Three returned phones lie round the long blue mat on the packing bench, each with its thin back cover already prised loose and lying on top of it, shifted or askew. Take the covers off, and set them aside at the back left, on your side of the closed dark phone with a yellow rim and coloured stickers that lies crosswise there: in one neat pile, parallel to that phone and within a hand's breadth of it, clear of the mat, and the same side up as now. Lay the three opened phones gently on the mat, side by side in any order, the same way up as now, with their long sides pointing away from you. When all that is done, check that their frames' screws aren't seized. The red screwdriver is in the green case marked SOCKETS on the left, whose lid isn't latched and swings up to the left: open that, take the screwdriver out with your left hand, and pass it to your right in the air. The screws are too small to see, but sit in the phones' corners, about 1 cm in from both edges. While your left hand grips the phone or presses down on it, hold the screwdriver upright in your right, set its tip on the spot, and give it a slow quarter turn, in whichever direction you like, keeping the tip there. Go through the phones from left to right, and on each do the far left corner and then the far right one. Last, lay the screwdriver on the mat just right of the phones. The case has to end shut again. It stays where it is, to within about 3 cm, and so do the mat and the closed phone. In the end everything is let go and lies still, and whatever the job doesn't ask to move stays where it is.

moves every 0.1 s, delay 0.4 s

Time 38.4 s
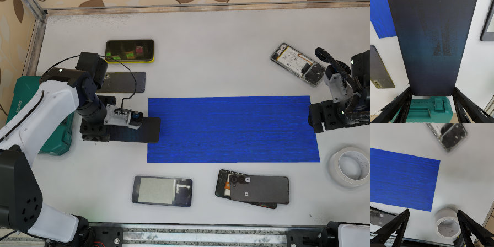C569 R575684321496597524599500514092 L430693327501600500491500400074

L478508545497499501500
L481513539497499501500
L483517535498500501500
L486523524
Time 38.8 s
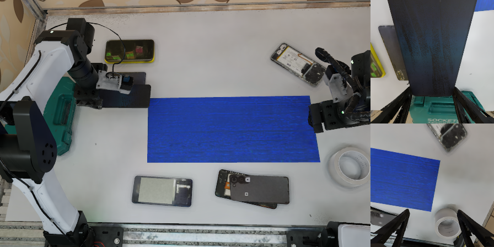C569 R575684321496597524599500514092 L423693351501600502494502400074

L488527517498500501500
L491524504497500501500
L493520499497500501500
L495512499
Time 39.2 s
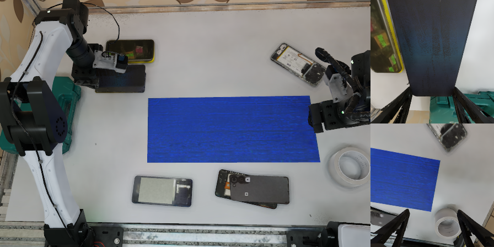C569 R575684321496597524599500514092 L419697367501600504496504400074

L495509498
L495509497
L495509497
L495509496
